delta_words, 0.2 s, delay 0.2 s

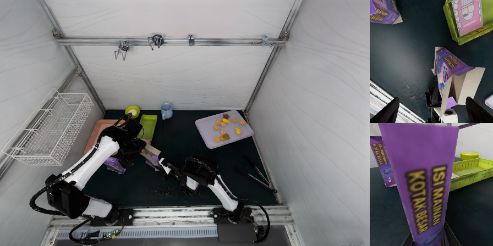R -145 881 387, -84 12 53, 53 0 85, 26. L -238 735 377, 6 99 15, 49 -16 86, 87. Camera 927, 1 78 63, 100 -1 0

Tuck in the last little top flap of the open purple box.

R close 5 L left 39 down 19 away 29 tipaway 1 cw 3 tipright 1 open 1
